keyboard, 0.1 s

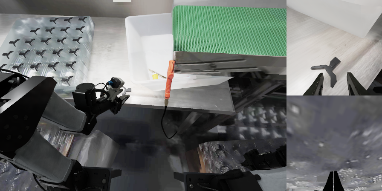R 488 803 13, -22 97 -7, 33 0 -94, 3. L -98 547 286, 62 46 63, 71 0 -70, 42. Camera 559, -2 89 45, 100 2 0

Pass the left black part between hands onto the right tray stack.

R> d1 f1 x3 L> r1
